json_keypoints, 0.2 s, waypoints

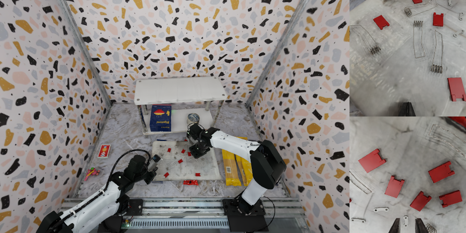R 258 -82 77, 11 12 -99, 50 -87 -4, 18. L 179 147 59, 47 -55 -69, -75 -66 0, 0. Camera -127 57 864, 65 -2 -76, -1 -100 1
{"right": {"points": [244.7, -96.1, 195.5, 248.9, -65.8, 77.9, 267.7, -98.6, 76.3]}, "left": {"points": [122.3, 213.4, 141.4, 171.8, 140.9, 59.0, 186.8, 154.0, 58.9]}}

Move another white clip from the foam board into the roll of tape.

{"right": {"points": [238.5, -98.1, 196.8, 236.0, -68.2, 79.0, 255.7, -101.9, 76.5]}, "left": {"points": [122.2, 213.5, 140.6, 171.0, 142.7, 56.4, 186.0, 155.9, 56.3]}}
